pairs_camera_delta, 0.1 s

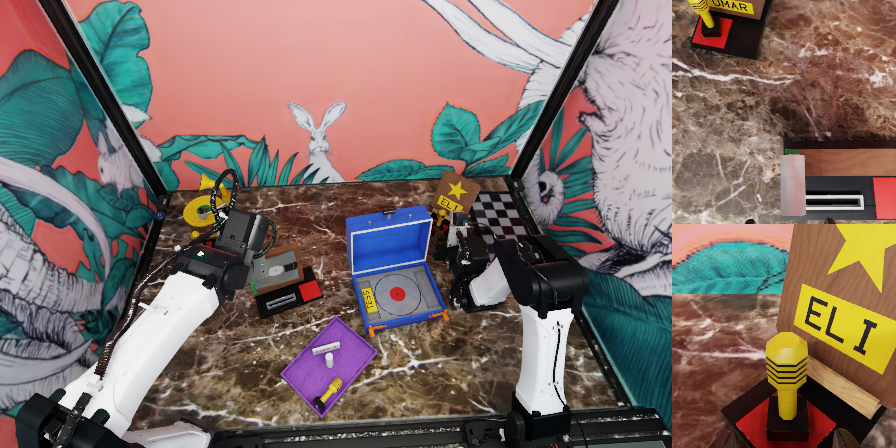R 301 16 978, -5 -62 78, 100 -5 3, 41. L -198 83 738, -21 4 98, 93 -29 21, 31. Camera 827, -1 -63 -78

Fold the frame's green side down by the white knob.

R: position x=+0 y=+0 z=+0 grip=+1 | L: position x=+1 y=+2 z=+17 rotation rx=-0.2 ry=+0.3 rz=+0.2 grip=-1
